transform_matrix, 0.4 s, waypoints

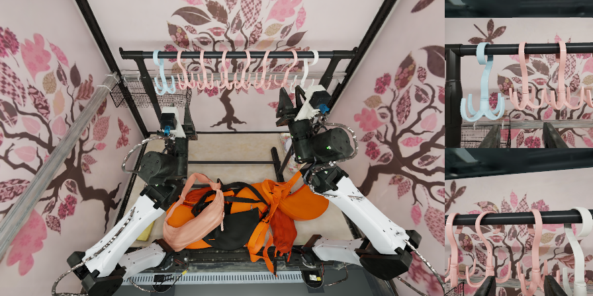R 319 -136 617, 87 16 47, 18 -98 -1, 39. L 299 178 580, 88 -2 48, -1 -100 -1, 40. Camera -116 62 906, 63 -1 -78, -2 -100 0
right matrix: -0.465 0.185 0.866 0.319 -0.099 -0.983 0.157 -0.136 0.880 -0.013 0.475 0.617; gripper: 0.039
left matrix: -0.479 -0.013 0.878 0.299 -0.002 -1.000 -0.016 0.178 0.878 -0.010 0.479 0.580; gripper: 0.040

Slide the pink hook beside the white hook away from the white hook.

right matrix: -0.492 0.171 0.854 0.302 -0.116 -0.985 0.131 -0.142 0.863 -0.035 0.504 0.615; gripper: 0.045
left matrix: -0.480 -0.013 0.877 0.299 -0.002 -1.000 -0.015 0.178 0.877 -0.009 0.480 0.581
